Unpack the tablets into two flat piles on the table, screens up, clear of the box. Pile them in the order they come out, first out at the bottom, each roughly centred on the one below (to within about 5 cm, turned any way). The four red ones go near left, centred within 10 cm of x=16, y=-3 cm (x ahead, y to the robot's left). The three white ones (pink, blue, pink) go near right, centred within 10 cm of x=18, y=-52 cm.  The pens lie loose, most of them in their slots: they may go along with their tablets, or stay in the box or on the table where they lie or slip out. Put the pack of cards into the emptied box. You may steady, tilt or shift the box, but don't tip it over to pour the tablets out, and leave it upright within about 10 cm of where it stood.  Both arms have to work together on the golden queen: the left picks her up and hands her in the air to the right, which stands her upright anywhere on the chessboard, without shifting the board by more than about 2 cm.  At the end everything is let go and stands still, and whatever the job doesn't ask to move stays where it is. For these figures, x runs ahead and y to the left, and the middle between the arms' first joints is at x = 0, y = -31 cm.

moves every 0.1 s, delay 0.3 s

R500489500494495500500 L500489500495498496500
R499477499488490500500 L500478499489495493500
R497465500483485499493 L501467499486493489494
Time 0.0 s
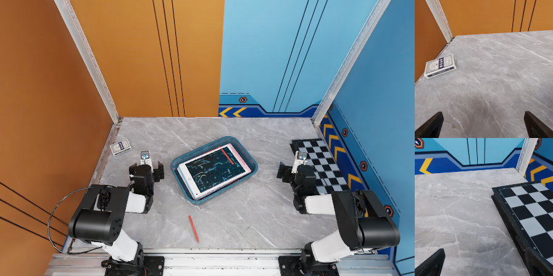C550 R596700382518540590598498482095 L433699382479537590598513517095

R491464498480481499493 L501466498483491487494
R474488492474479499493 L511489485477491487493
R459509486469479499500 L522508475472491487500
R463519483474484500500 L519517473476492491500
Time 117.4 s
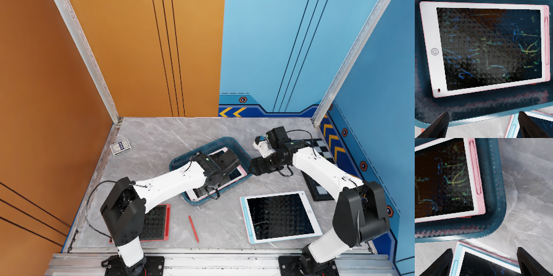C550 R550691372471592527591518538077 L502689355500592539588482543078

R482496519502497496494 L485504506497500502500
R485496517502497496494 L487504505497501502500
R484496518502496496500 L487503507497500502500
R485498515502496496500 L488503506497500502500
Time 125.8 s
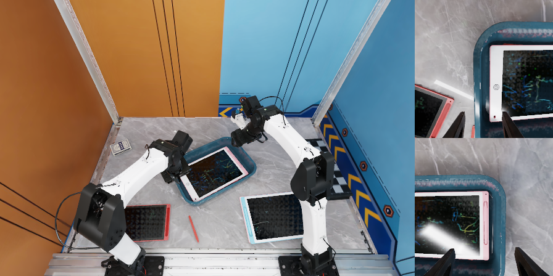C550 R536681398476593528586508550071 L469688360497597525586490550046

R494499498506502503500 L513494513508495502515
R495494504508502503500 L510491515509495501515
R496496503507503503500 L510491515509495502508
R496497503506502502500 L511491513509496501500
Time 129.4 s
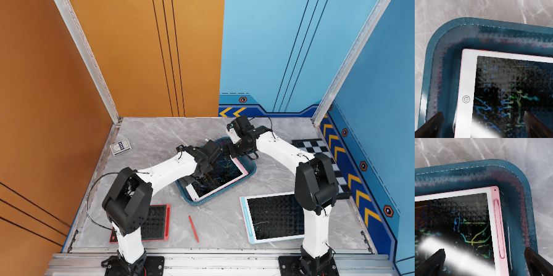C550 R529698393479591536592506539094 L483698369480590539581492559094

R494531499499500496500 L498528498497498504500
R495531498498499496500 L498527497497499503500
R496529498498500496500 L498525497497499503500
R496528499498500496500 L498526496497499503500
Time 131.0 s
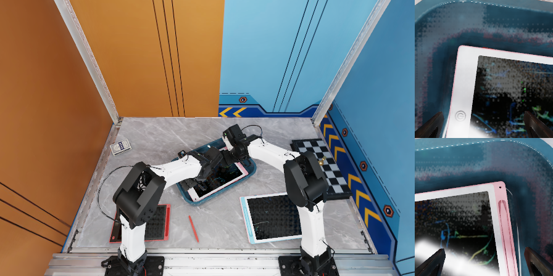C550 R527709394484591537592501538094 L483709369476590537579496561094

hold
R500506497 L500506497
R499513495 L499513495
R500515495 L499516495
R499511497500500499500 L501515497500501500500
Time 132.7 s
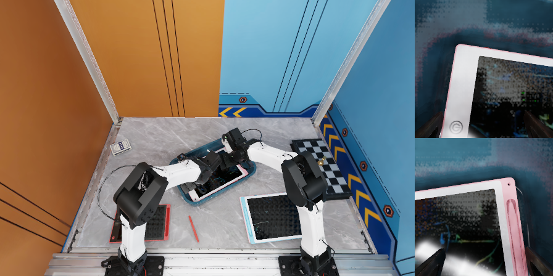C550 R525713394479590538592505539094 L483712370476587542578491562094

R488504489494497505500 L517500505500503493500
R489503491494497504500 L515500503499502494500
R490502492495498504500 L513500503499502494500
R490502492495498504500 L513500503499502494500
R490502492495498504500 L513500503499502494500
R490502492495498504500 L513500503499503494500
R490502492495498504500 L513500503499503494500
R490502492495498504500 L513500503499502494500
R490502492495498504500 L513500503499502495500
R491502492495498504500 L512499503499502495500
R491502492496497504500 L511499503500502495500
R491502492496497504500 L511499503500502496500
R491502492496497504500 L510499503501502496500
R491502493497497504500 L510499503501502496500
R491502493497498503500 L510499503501502496500
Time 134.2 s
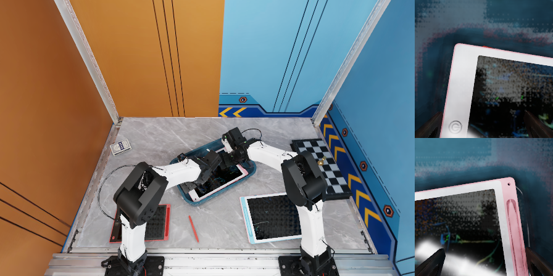C550 R525713394479591537592505538095 L483712370477588541578491562094

R492502493497498503500 L509499503501502496500
R492502493498498503500 L509499503501502496500
R492502493498498503500 L509499503501502496500
R492502493498497502500 L510499503501502497500
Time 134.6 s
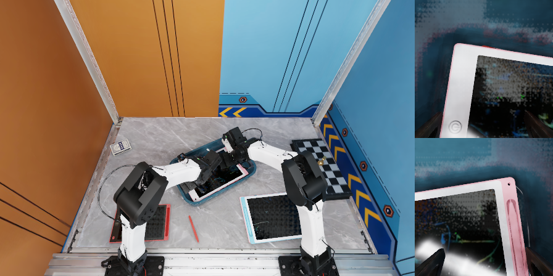C550 R525713394478591536592507538095 L483712370478588541578491562094

R492502493498497502500 L510499503501502497500
R492502493498498502500 L510499503501502496500
R492502493498497502500 L510499504501502496500
R486500490497496504500 L515496508503501493500
R481498488496495506500 L521493513505500491500
R480491490497495507500 L521486515507501490500
R478483492499495508500 L521478516509501489500
R478481492499495508500 L520478515509501489500
R479478492499495509500 L518477514509501489500
R479475494500495510500 L517475514510501489500
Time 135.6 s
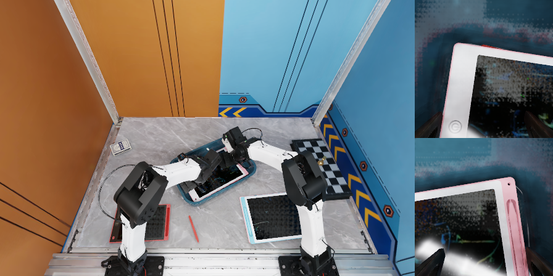C550 R525713394478591535592507538095 L483712370478589540578492562095

R479471496501495511500 L517472515511500488500
R479466497501495512500 L516469516512500488500
R478462499502495513500 L516466517514500487500
R478459499503494514500 L514463519516500486500
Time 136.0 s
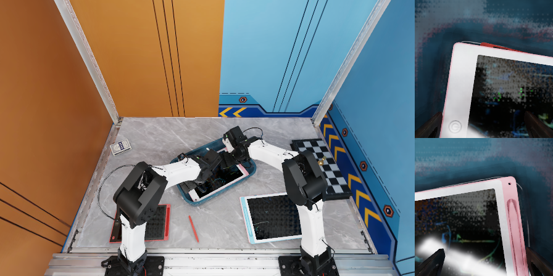C550 R526712393478592533592509538095 L484712370479590539578492562095

R478457499503494515500 L513461520518499485500
R479455497502493516500 L515459522520500484500
R480450497502493517500 L517457524521501483500
R481445495500492520500 L522446526524503479500
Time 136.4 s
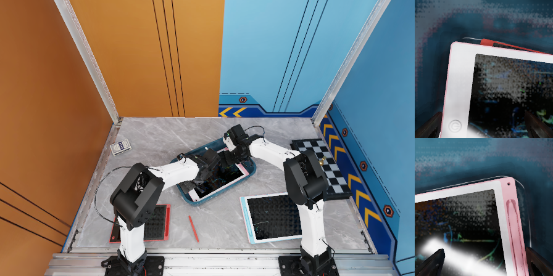C550 R525711392473592528591515538095 L483710368483591538579489560095

R481441493499491522500 L524438527526504476500
R480443492500491521500 L525438527526504476500
R482441492501491518500 L519439523523503480500
R483439491502491515500 L513444517518502484500
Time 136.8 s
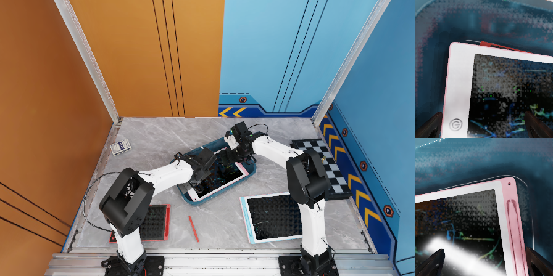C550 R526707392464591523589526537095 L484704368492590544579479558095

R484440493504492512500 L510453514515501488500
R486444494505493510500 L508461513512500491500
R488450494506494507500 L508468512510499493500
R490454496507495506500 L507470512509499494500
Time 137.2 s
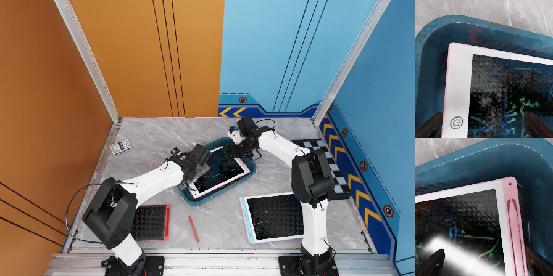C550 R526700393457588519587534536095 L484694368500586551578468553095

R492456499508496505500 L506469513510499494500
R494456501509496505500 L505470513510498495500
R495455502510497505500 L503470513509498496500
R495457502510497504500 L503470513509498496500
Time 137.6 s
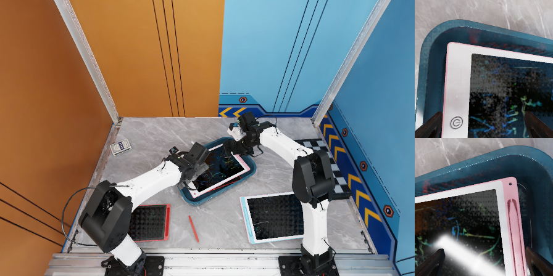C550 R526697392456588518586536536095 L483693367500587550579469553095

R496460502510497504500 L503472513510498495500
R496462503510497504500 L503475513510498495500
R496463502510497504500 L503476513510498495500
R495463503510497504500 L503476513510498495500
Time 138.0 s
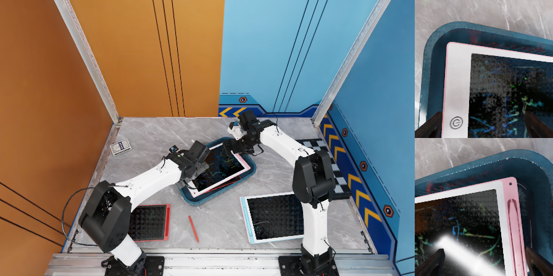C550 R526694392456588517586536536095 L483691367500587549579470553095

R495463503510497504500 L503476513510498495500
R495466503509497504500 L503477513510498495500
R496474502507498503500 L504481512509498496500
R497487501504498502500 L505486511507498497500
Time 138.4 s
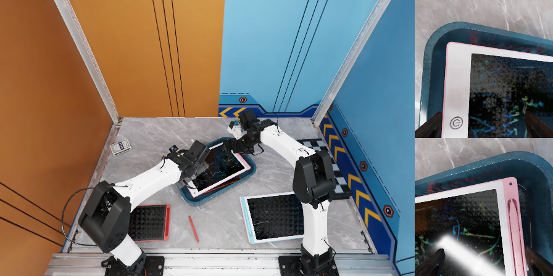C550 R526693392455588518586536537095 L483691367500587549579470553095

R498500499 L505492509505499497500
R498508498 L506495507504499497500
R498508497 L506496506503500497500
R498509497 L506497505503500498500
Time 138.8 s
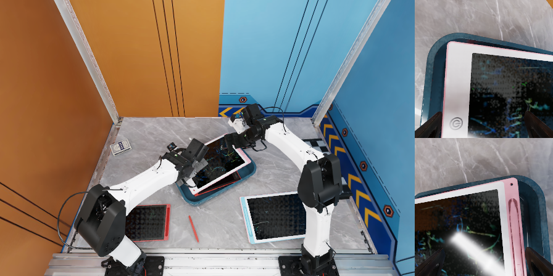C550 R525683393452584525584535542095 L482687369500584554578466553095

R498509496497500500500 L506497504502500498500
R498509496497500500500 L506497504502500497500
R498509496497500500500 L506497504502500497500
R498509496497500500500 L506498504502500497500
R498509496497500500500 L506498504502500498500
R498509495497500500500 L506498503502500497500
R498509495497500500500 L506498503502500497500
R498510495496500499500 L506498503
R498510495496500499500 L506498503
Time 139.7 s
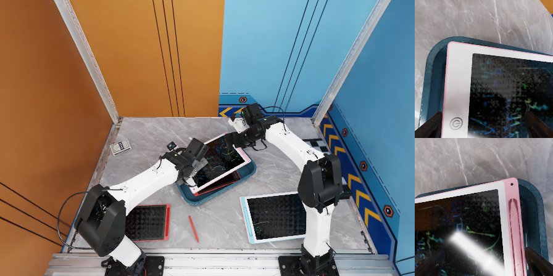C550 R525683394452583527584535543095 L482686370500583555578465553095

R498510495496500499500 L506498503
R502504486495500501500 L514492499502502496500
R505499478494500502500 L523486496502503495500
R517497470495502502500 L532483490502504494500
R525494465496504503500 L540482485502505494500
R520496467496503503500 L536487485502504494500
R519501469496503503500 L536492484502504494500
R518507469496503503500 L537495484501504494500
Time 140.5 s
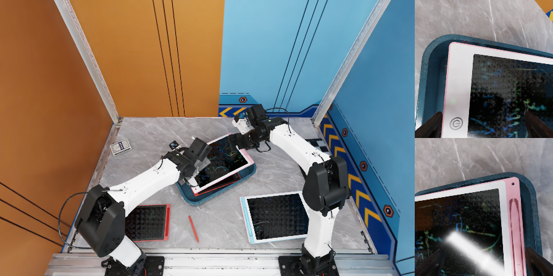C550 R532681389453584528585535539095 L487683368502583556579464549095

R522511466495504502500 L540497482501505494500
R525510465495505503500 L542497482501505494500
R525508467496505503500 L543499483501505494500
R525509466495505503500 L544501483500505495500
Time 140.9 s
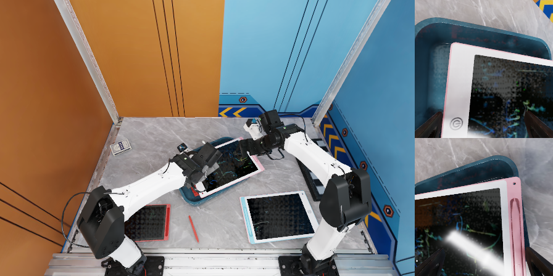C550 R540679382454584530587535536095 L494681363505582557581463545095

R514508476496502503500 L534503489500503495500
R514509475495502503500 L534503488500503495500
R516510471495502503500 L536504486500503495500
R524512464494503503500 L543504482499505496500
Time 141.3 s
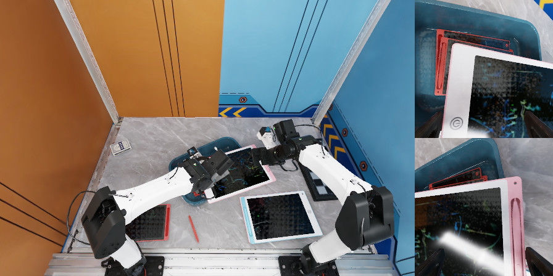C550 R551680372457584533589535529095 L504680357510581558584462539095

R516509471495502503500 L536504487499504496500
R515509471494501504500 L535504487499503496500
R515511468493501504500 L535505485499503496500
R522513461492502504500 L542505481499505496500
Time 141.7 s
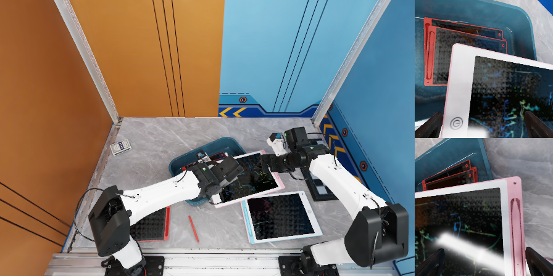C550 R559681366460584535591534523095 L511680353513581557586462535095

R513511466492500505500 L534506484499504496500
R512511465492500506500 L533506484499503496500
R512513463491500507500 L534506483499503497500
R518514456490501507500 L540506480499505497500
